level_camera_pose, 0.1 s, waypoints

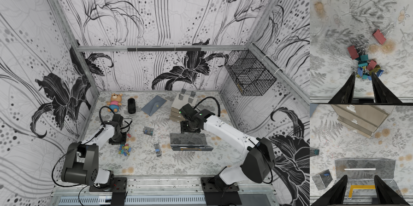R 201 730 399, 0 95 31, 100 1 -1, 60. L -226 826 357, 1 100 9, 100 -2 4, 36. Camera 882, 0 76 64, 100 0 0
R550682350500595531600501499060 L443707339501600509600498504036

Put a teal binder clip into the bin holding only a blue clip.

R550682350500595531600500498060 L443710340501599511600499505037
